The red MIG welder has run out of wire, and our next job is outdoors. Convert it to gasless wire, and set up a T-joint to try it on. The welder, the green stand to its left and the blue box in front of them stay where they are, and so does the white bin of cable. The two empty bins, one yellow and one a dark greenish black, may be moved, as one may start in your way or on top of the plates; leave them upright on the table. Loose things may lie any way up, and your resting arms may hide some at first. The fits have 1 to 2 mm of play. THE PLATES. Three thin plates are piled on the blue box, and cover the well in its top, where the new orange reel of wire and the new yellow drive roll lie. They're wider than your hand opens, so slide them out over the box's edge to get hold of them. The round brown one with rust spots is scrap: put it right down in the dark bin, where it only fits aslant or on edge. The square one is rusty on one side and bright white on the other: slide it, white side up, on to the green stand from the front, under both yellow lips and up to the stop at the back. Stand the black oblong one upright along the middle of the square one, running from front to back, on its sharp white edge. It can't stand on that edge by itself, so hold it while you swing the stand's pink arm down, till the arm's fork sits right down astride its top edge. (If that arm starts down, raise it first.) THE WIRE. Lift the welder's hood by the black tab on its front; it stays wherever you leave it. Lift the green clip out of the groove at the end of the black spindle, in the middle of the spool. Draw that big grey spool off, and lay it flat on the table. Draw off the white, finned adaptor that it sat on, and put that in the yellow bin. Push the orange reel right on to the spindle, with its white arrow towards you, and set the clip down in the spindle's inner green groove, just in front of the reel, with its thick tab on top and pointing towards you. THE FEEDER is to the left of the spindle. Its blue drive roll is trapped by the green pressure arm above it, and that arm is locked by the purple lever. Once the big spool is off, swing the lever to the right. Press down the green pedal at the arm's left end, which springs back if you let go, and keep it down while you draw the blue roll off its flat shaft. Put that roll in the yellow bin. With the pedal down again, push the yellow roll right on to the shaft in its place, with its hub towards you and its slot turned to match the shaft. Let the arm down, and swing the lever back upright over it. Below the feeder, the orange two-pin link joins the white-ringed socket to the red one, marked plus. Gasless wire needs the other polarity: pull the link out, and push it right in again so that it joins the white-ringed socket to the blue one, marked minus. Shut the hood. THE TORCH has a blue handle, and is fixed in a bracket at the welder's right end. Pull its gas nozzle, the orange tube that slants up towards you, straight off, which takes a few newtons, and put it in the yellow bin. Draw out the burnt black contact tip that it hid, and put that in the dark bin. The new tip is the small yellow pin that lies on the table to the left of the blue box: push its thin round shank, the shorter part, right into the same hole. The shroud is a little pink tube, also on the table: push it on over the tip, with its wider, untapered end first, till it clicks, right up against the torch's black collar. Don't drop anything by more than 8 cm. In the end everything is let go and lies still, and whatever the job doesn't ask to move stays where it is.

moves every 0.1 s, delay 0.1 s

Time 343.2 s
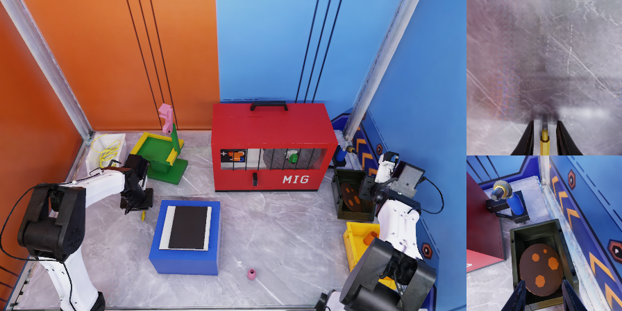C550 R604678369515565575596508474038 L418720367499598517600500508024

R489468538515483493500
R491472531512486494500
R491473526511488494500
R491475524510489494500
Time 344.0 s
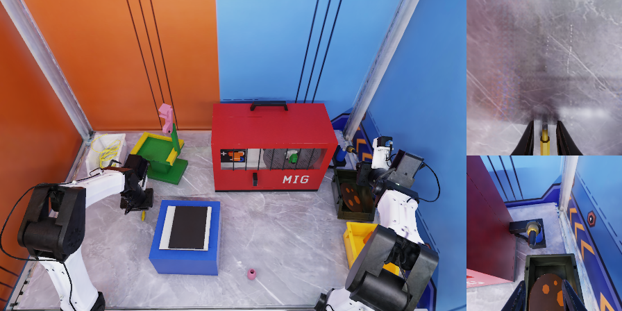C550 R601671381504553585600505492038 L418720367499598517600500508024

R493481515507492496500
R493482515507492496500
R493482516507492496500
R493482516507493496500
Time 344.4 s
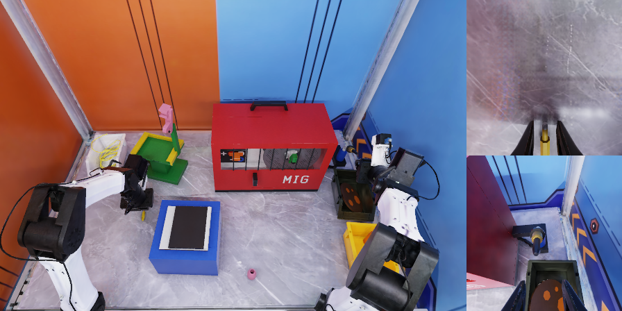C550 R600669383502550586600504496038 L418720367499598517600500508024

R494483513506494496500
R495484511506495497500
R496485510505495497500
R496486509505495497500
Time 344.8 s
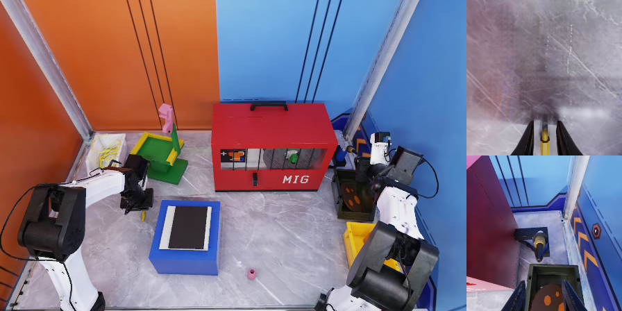C550 R599669384501549587600503498038 L418720367499598517600500508024

R496487509505496497500
R496487509504496498500
R496488507504496498500
R497492505503497499500
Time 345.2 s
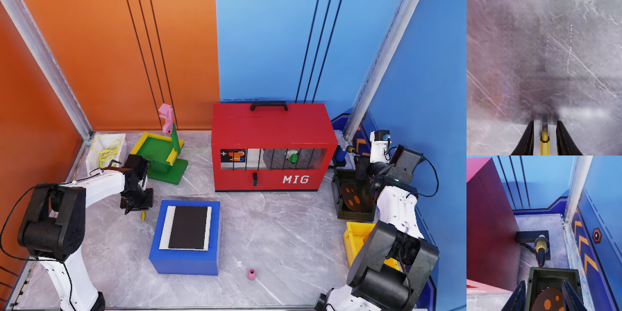C550 R599667385500547588600502499038 L418720367499598517600500508024

R498497502
hold
hold
hold
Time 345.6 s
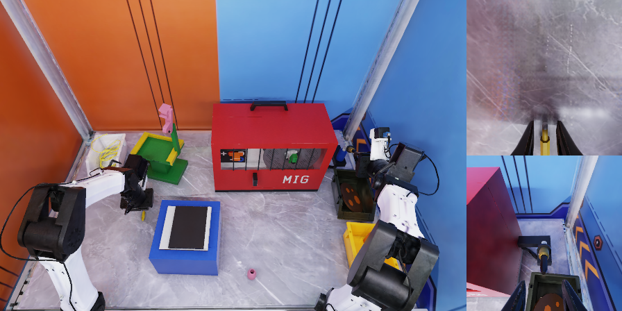C550 R598665387498544590600501502038 L418720367499598517600500508024

hold
R500501499499501500488 L500500500500500500476
R501501499499501500488 L500500500500500500476
R501501499499501500493 L500500500500500500491
R501501499
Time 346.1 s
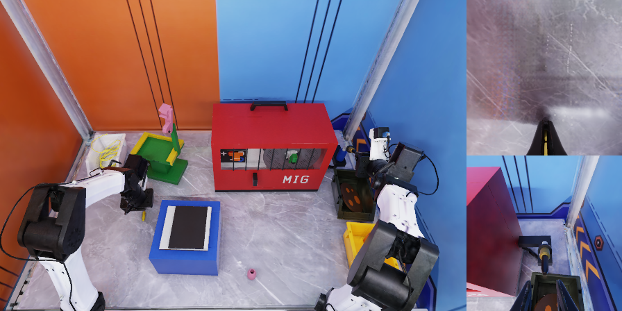C550 R598665387497544590600501503027 L418720367499599517600500508005

R501501499
R501501499
R501506506
R501510512
R501510512
R502508513
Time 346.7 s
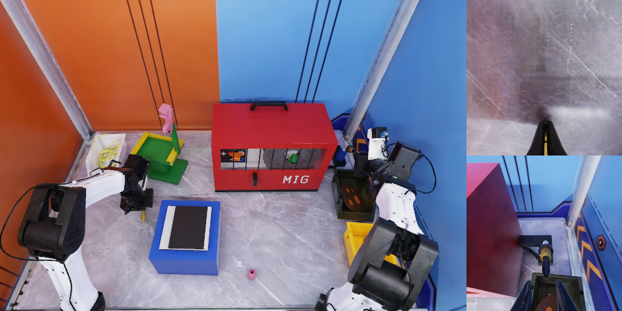C550 R597667389497546589600501503026 L418720367499599517600500508005

R503503512
R503500513503501499500
R503501512503501499500
R503500509503501499500
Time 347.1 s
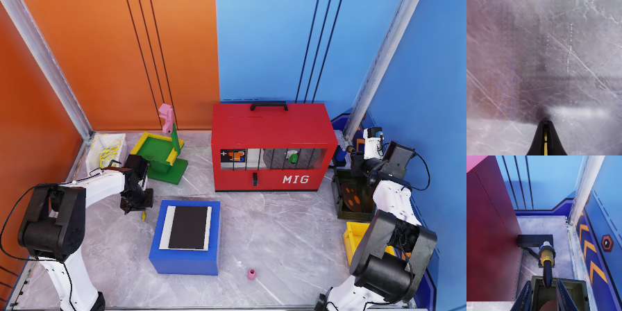C550 R597670392497547588600501503026 L418720367499599517600500508005

R503499509503501499500
R503499509
R503500510
R503500509
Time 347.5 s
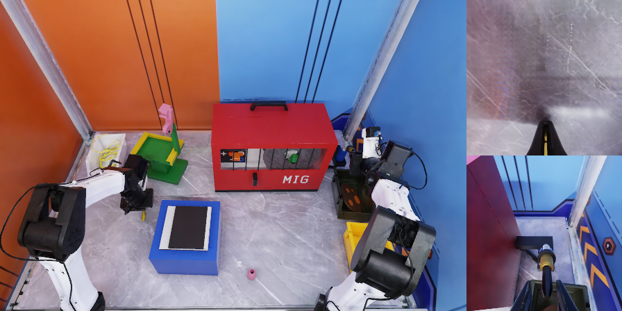C550 R597672394497546589600500504026 L418720367499599517600500508005

R502499507
R502497505
R502496504
R502496503
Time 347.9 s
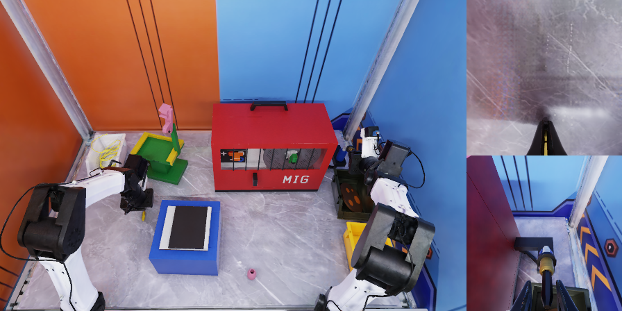C550 R597672395497546589600500504026 L418720367499599517600500508005

R503497503
R502497503
R502498502
R501498501
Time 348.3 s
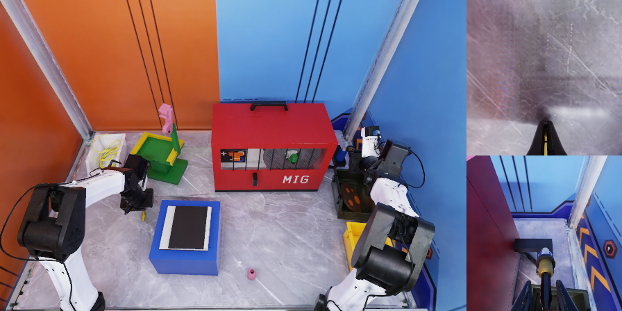C550 R598672396497545589600500503026 L418720367499599517600500508005

hold
hold
hold
hold
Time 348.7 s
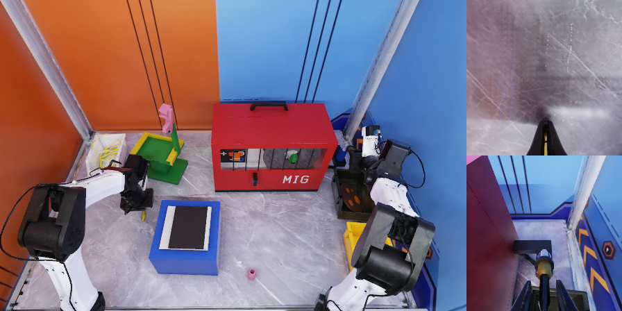C550 R598671396498545590600500502026 L418720367499599517600500508005

R500501500500500500479
R500501500499500500479
R500501500499500500491
R500502499
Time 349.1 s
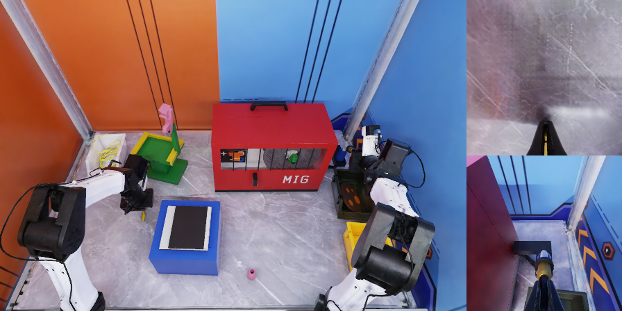C550 R598671396498544590600500502009 L418720367499599517600500508005

R500502499
R500502499
R500502499
R500502499
R500502499
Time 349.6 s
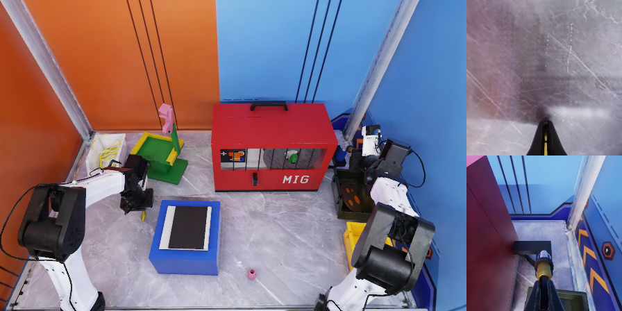C550 R598671396498545590600500502009 L418720367499599517600500508005

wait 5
R501498494
R502495489
R501492484
R499489481
R499487477
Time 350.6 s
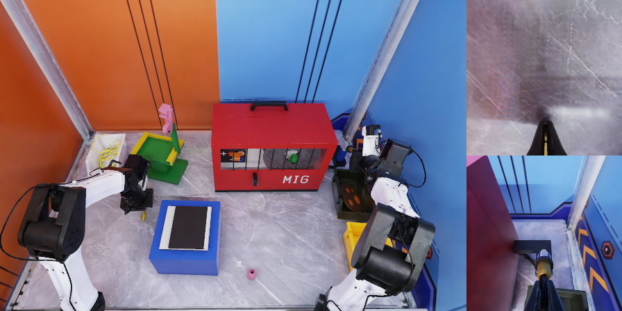C550 R598670395498545589600500502009 L418720367499599517600500508005

R498487477
R498487477
R496489477
R495490478
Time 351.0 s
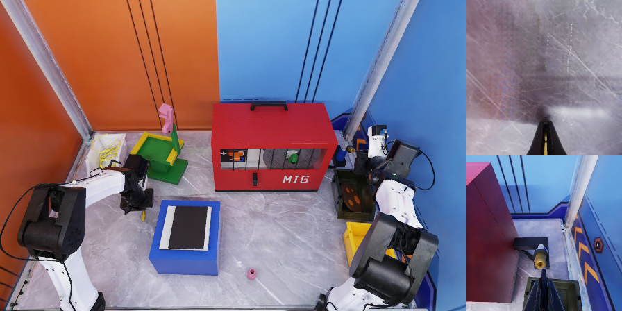C550 R599666390499546589600499501009 L418720367499599517600500508005

R494491478
R496501479499502502500
R497512479496506502500
R501525480493513503500
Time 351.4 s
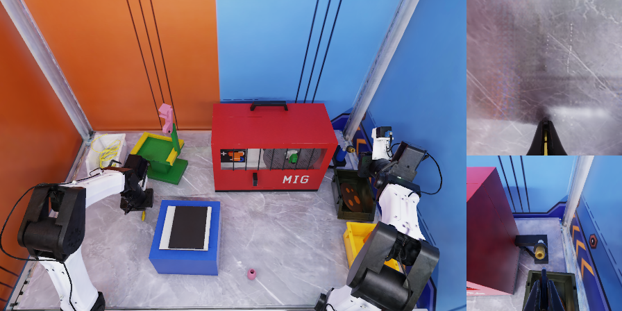C550 R599664385500546589600499500009 L418720367499599517600500508005

R508533482491520503500
R512537487490524504500
R513537493490525503500
R514532497492524502500
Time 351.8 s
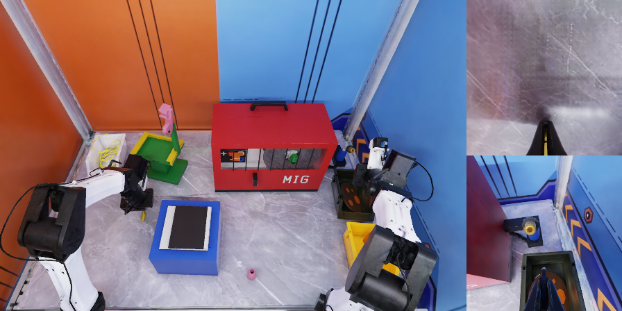C550 R601674381512556582599501484009 L418720367499599517600500508005

R515535498492522502500
R514532498494519502500
R513526499497515501500
R510521501500511500500
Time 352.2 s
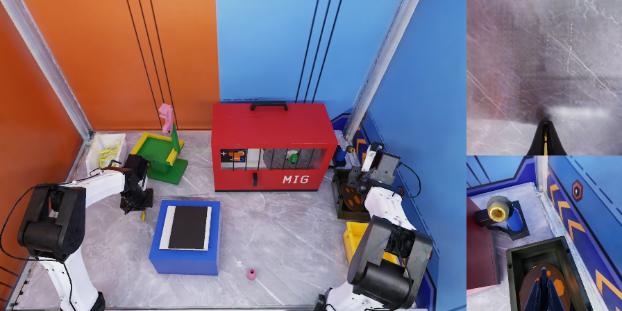C550 R603684381525564572594501467009 L418720367499599517600500508005

R508518503502507499500
R506517505502504499500
R505516507503503499500
R505516508503502499500
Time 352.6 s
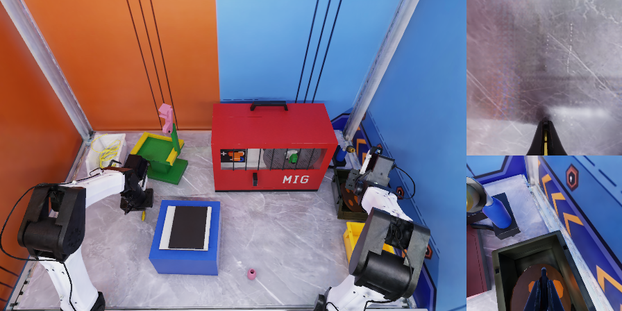C550 R605690382529566569592500462009 L418720367499599517600500508005

R504516508503502499500
R504516508503501500500
R503516508503501500500
R503516507503501499500
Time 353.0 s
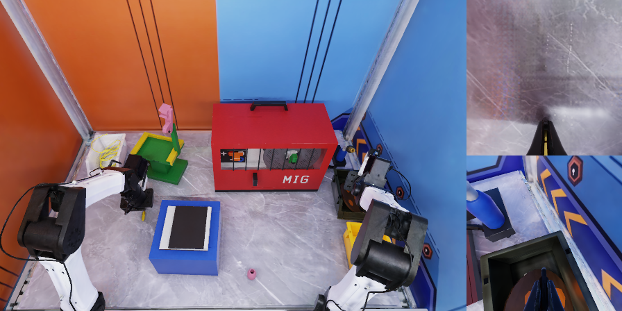C550 R607696384529566569592500461009 L418720367499599517600500508005

R503515507504501499500
R502510505504501499500
R502509505503501499500
R502508505503501499500
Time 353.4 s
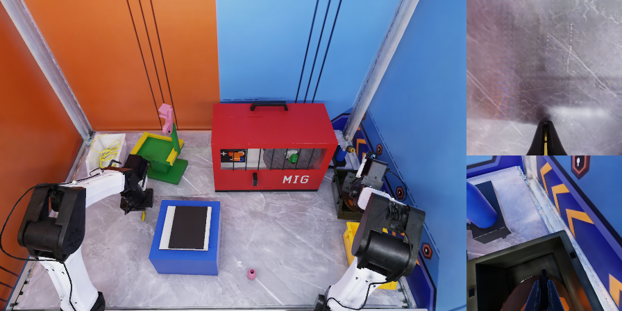C550 R607700386529566569592500461009 L418720367499599517600500508005

R502509504503501500500
R502506503503501500500
R502505503503501499500
R502505504503501499500
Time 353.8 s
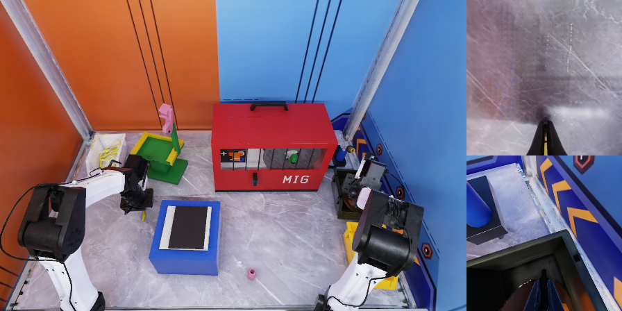C550 R608703387529566569592500461009 L418720367499599517600500508005

R502507504503501500500
R502507504503501500500
R502503503503501499500
R501499502504501499500
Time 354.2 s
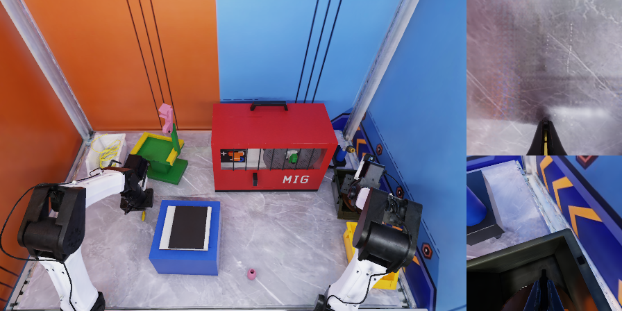C550 R608706388529566569592500461009 L418720367499599517600500508005

R501498502503501499500
R501498501503501499500
R501499500503501500500
hold
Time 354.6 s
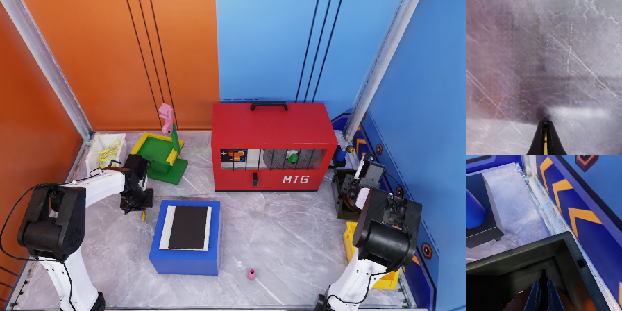C550 R609705389530565570592500461009 L418720367499599517600500508005

hold
hold
hold
hold
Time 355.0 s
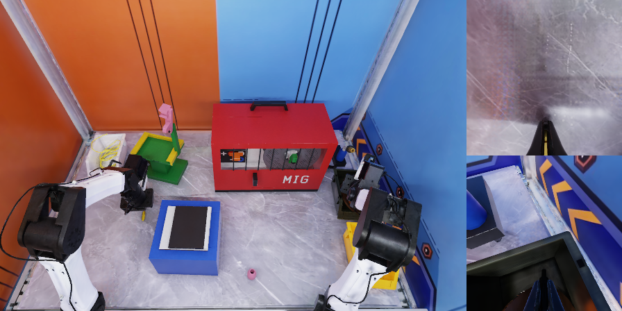C550 R609705389530564571592501460009 L418720367499599517600500508005

hold
R499500500499500500519
R499500500499500500519
R500500500499500500513
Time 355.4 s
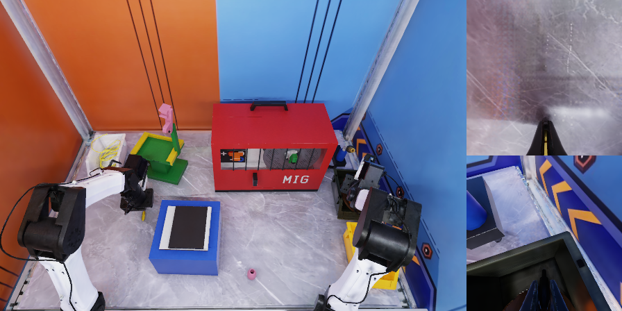C550 R609705389530564571592501460020 L418720367499599517600500508005

hold
hold
hold
R498490495 L500488500
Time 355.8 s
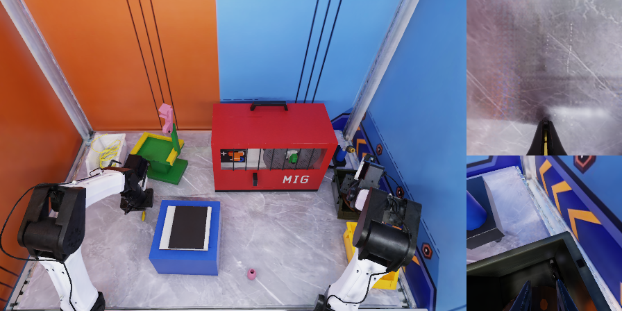C550 R609706389530564571592501460027 L418720367499599517600500508005

R496479491 L500475500
R493467487 L499461501500496497496
R492456486 L500447506501492495496
R488455486503498498500 L501434510503486491496
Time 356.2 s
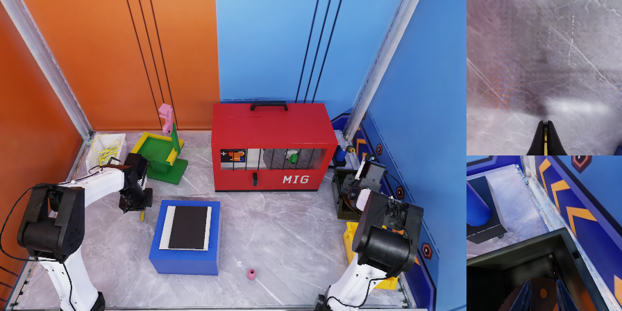C550 R608701386530565570592501460027 L418717366499599514600500509005

R483460486503496497500 L502428508502481489496
R474462486504492496500 L508425503500480489496
R468463485504489494500 L515423498499480489496
R460461484506485491500 L523424494500483492496
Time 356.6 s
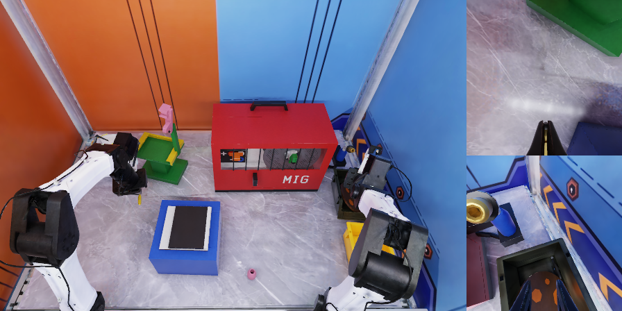C550 R603687383530559575593500463027 L418697371505598517597491524005

R454459484508482489500 L528425489500485494496
R455465486508481489500 L533436486501489496496
R460471488507482490500 L533445485502492498496
R465477490506484491500 L529455485502493500496
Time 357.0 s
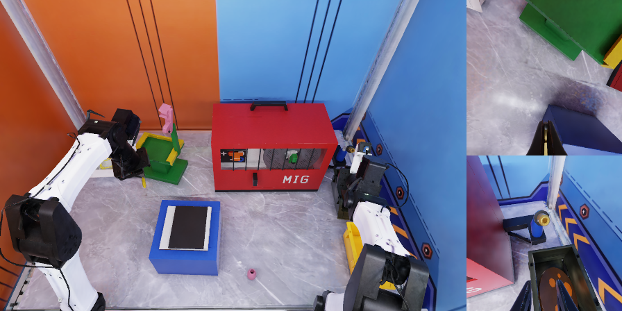C550 R591674378524549584597493476027 L427676372509597521593484534005

R474487493504488493500 L519467488502495500496
R473488493505488493500 L520469492504495501496
R471487492506487493500 L523472494506496502496
R467483491507486492500 L531467496508497502496
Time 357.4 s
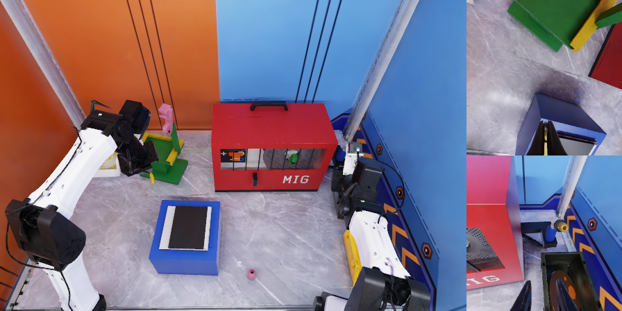C550 R584669376519544588598488485027 L434668369510597523591482536005

R473481494508488493500 L526474498507498501496
R474481495509488493500 L526479499507497500496
R472484495509487492500 L527483500507496500496
R467484494509485491500 L534480502509496499496
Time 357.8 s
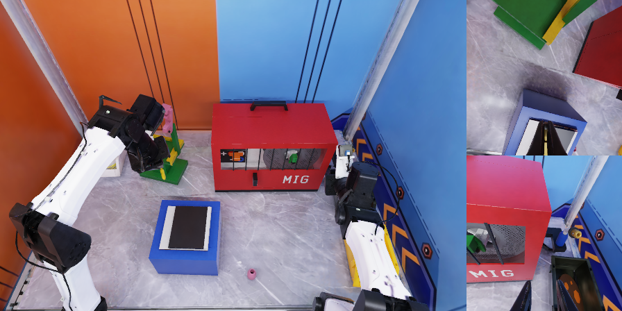C550 R576666373512539591598482495027 L444660368511595529592479534005

R473483496509488493500 L530482502508498498496
R473483497510488493500 L531485503508497496496
R472485497510488492500 L533487504508496493496
R466486495510486491500 L541486507509495491496
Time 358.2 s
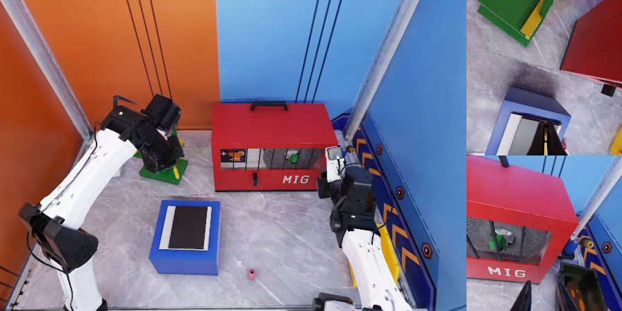C550 R567663371503533594597476505027 L455656366513593534591476533005

R473485496509488493500 L537486507509496492496
R472485497510488493500 L539488510509495488496
R469487498511487493500 L540491512508494485496
R462489497511485492500 L546493513507494482496
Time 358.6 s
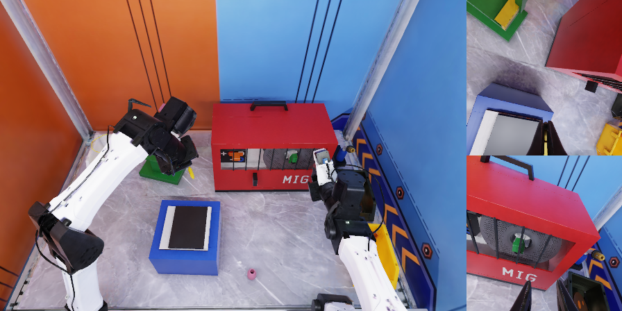C550 R559661370494528596594469514027 L466655366519591538588468534005

R458489497512483491500 L549500512504495480496
R455487498513482491500 L550504512501495477496
R459488498513484492500 L543506513500496479496
R458490499512484492500 L538505514499496479496
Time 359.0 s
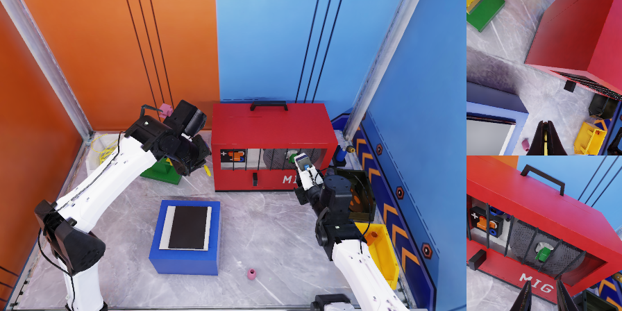C550 R548662369483524596589463526027 L476656368529587541582456537005

R457494500512485493500 L535504514498496478496
R456496500511485493500 L532503513498496478496
R455497499511485493500 L528502512498497480496
R456495498512486493500 L524500512499497481496
